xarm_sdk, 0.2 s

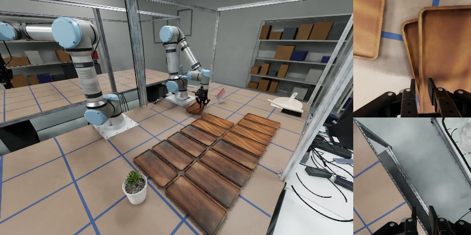R -286 -799 349, 0 -1 -100, -86 50 -1, 22. L 313 302 36, 0 0 -100, -98 -21 0, 22. Camera 958 -691 592, -61 62 -50, 72 70 0
right.set_servo_cartesian([-285.9, -798.6, 349.3, -179.4, -0.6, -120.3])
right.set_gripper_position(212)
left.set_servo_cartesian([313.2, 302.3, 36.1, 179.7, -0.2, -77.6])
left.set_gripper_position(211)

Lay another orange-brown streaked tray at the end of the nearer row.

right.set_servo_cartesian([-286.2, -798.4, 349.3, -179.4, -0.6, -120.4])
right.set_gripper_position(216)
left.set_servo_cartesian([313.1, 302.3, 33.1, 179.7, -0.2, -77.9])
left.set_gripper_position(0)
